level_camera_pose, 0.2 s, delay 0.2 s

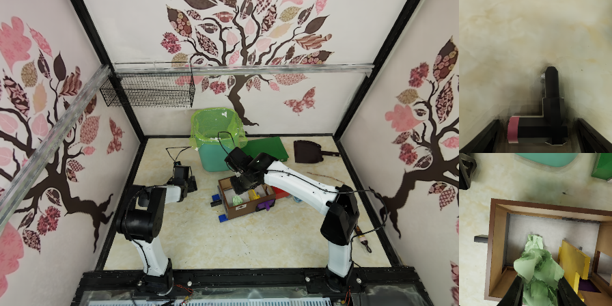R 36 725 436, -17 93 31, 90 3 43, 34. L -238 873 538, -16 76 63, 97 1 24, 81. Camera 889, -1 76 64, 100 1 0
R509681359483593531590503543034 L441718384484576563597501524081

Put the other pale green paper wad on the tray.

R506681363487592536594500534000 L441718384484576563597500524082
